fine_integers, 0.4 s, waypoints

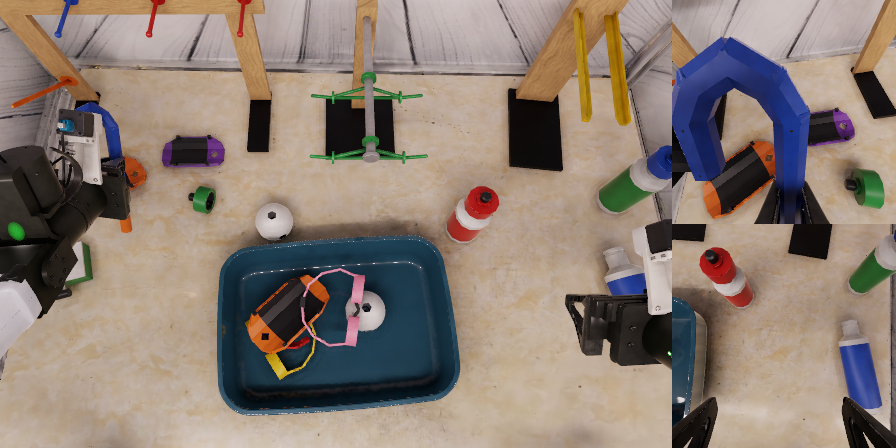R 255 -332 218, 53 6 -85, 7 -100 -2, 93. L 456 334 152, 82 -2 -58, -9 -99 -9, 16. Camera 154 -4 754, 34 1 -94, 2 -100 0
25539,-33235,21834,-29770,-1007,-8531,9320,45583,33392,15226,-27463,1868,-14230,1638

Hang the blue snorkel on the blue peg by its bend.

25544,-33230,21849,-29773,-1003,-8530,9320,50225,36726,18710,-23812,1683,-18776,108
